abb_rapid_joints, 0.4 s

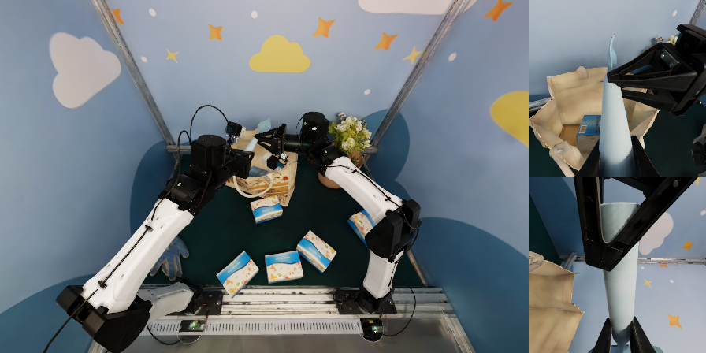R joints 30 113 111 -4 -45 -94, 429 76 409, 27 96 -8, 2 7 100, 17. L joints -27 74 83 -27 2 -6, 365 112 398, 83 -46 -33, -45 -89 10, 25. Camera -53 64 798, 63 -1 -77, 0 -100 1
T_ROB_R: MoveAbsJ [30.3,112.7,111.2,-4.0,-44.5,-94.0], vmax, fine, tool0;
T_ROB_R: g_MoveTo 17.5;
T_ROB_L: MoveAbsJ [-27.0,74.5,82.9,-27.2,1.8,-5.9], vmax, fine, tool0;
T_ROB_L: g_MoveTo 25.2;

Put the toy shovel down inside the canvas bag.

T_ROB_R: MoveAbsJ [30.2,112.7,110.9,-4.4,-44.9,-94.2], vmax, fine, tool0;
T_ROB_R: g_MoveTo 56.4;
T_ROB_L: MoveAbsJ [-27.0,74.1,82.3,-26.1,1.7,-5.7], vmax, fine, tool0;
T_ROB_L: g_MoveTo 0.0;
